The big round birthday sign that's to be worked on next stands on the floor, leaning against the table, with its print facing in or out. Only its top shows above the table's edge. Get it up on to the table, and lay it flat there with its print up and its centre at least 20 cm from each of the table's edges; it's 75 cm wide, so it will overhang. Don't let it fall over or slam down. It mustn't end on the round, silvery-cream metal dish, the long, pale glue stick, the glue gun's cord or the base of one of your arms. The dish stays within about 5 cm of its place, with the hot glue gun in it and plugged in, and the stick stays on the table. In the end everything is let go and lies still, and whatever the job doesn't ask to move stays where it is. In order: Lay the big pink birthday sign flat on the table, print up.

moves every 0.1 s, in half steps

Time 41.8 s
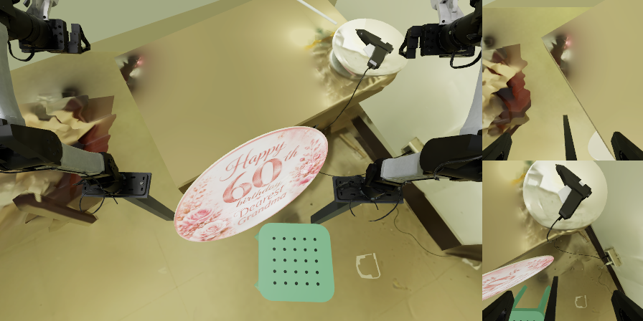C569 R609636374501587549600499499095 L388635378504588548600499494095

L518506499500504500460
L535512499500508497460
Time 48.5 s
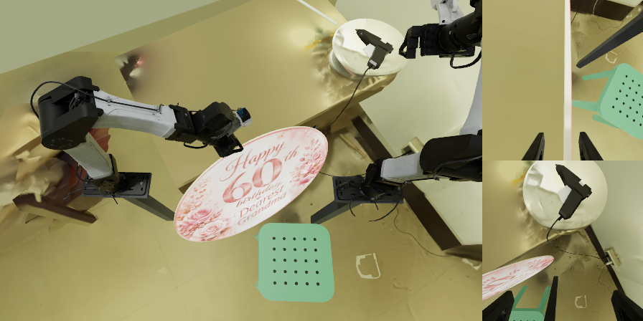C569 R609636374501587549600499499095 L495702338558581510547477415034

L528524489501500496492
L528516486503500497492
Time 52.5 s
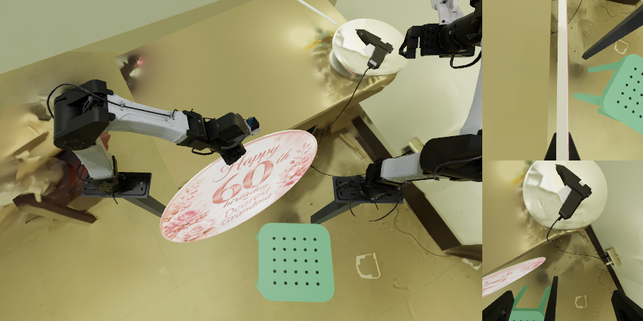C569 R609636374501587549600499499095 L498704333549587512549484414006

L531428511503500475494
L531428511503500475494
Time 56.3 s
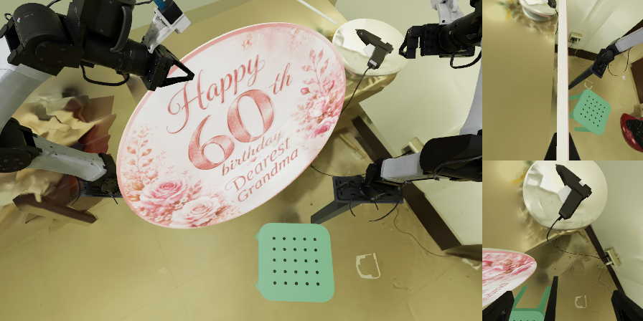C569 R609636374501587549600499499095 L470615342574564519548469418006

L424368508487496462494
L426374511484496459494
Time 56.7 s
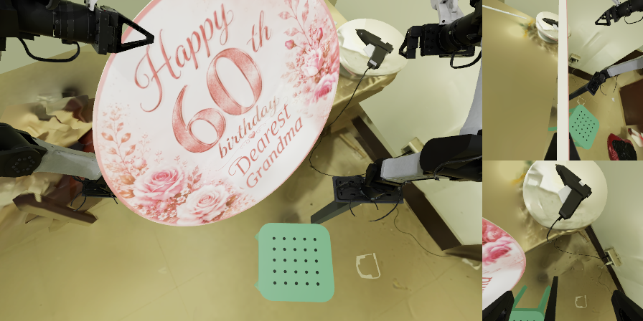C569 R609636374501587549600499499095 L456599348580554527553459426006

L472436508482502465494
L473452513479502465494
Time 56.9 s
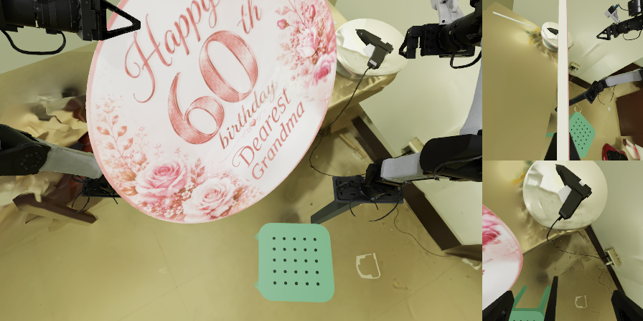C569 R609636374501587549600499499095 L449595353581549532556452432006

L467460516477498463494
L477464508482502465494
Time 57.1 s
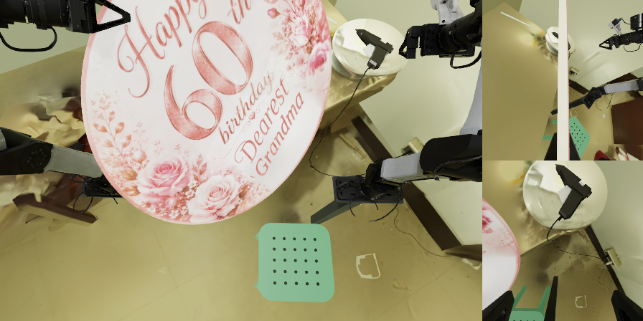C569 R609636374501587549600499499095 L444594357581547535558446439006

L479468513484500462494
L473478521483496460494
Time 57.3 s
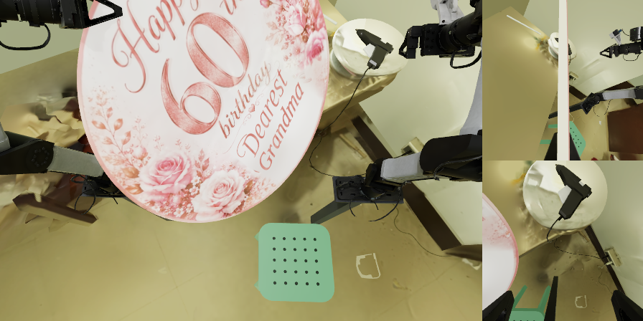C569 R609636374501587549600499499095 L440594359581544538559442444006

L482480516484498462494
L479484518487498462494
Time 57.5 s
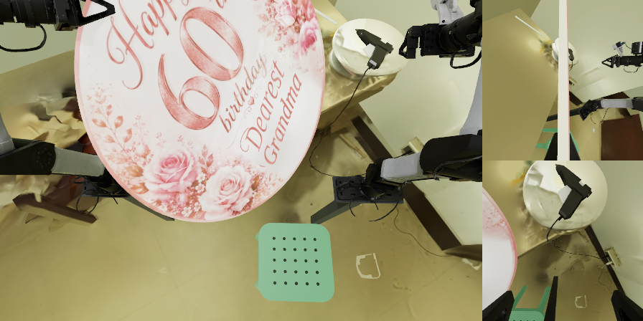C569 R609636374501587549600499499095 L436596363580542542559436451006

L475488523490496459494
L477490520489496460494
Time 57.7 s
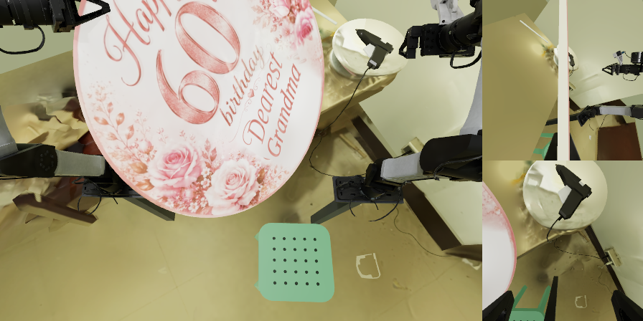C569 R609636374501587549600499499095 L432598366580539546559432456006

L476498521489496460494
L475504523490498459494
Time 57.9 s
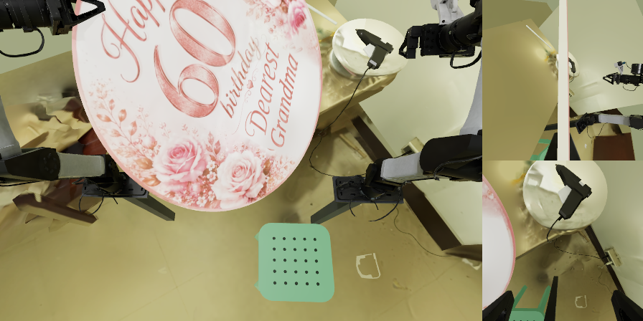C569 R609636374501587549600499499095 L428600369578536551558428461006

L473508521487498459494
L473514521487498459494
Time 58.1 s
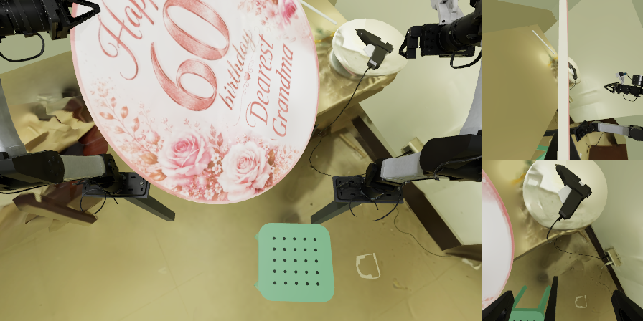C569 R609636374501587549600499499095 L423604372576534555557425468006

L475516520489500458494
L472522517487500456494
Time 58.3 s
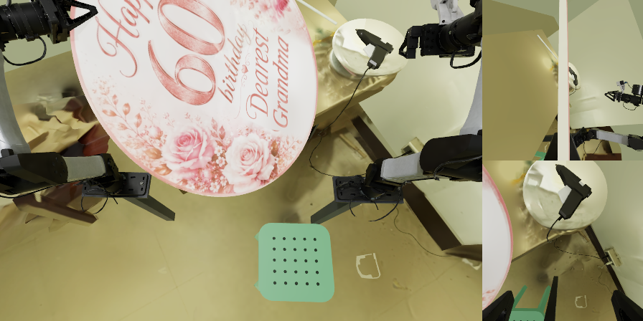C569 R609636374501587549600499499095 L419608375574532559555421473006

L472526514487500456494
L472526511489502455494
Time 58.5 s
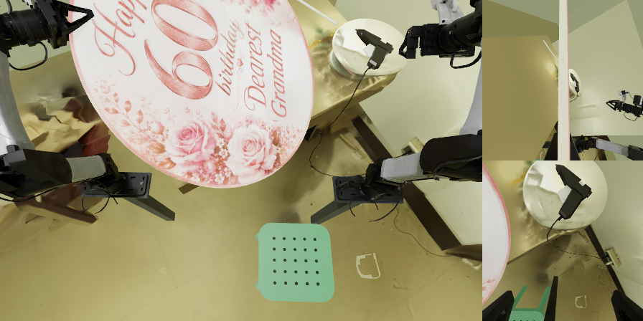C569 R609636374501587549600499499095 L414613379571530563554418479006

L475530508489504452494
L479530504487506451494
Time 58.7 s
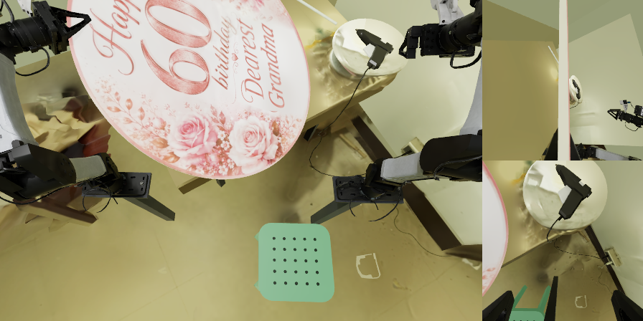C569 R609636374501587549600499499095 L409619382568529567551415484006

L483530503489508449494
L487528499489510449494
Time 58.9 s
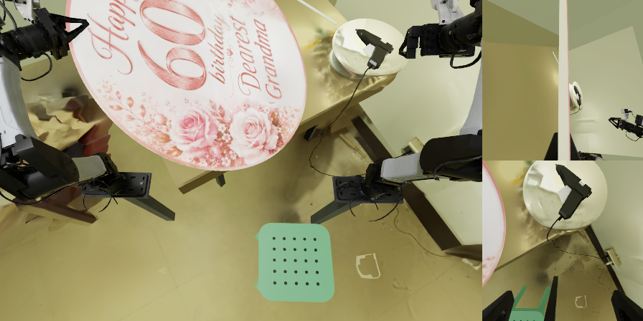C569 R609636374501587549600499499095 L404625384565527571548413489006

L489530494487512448494
L492530492487512448494
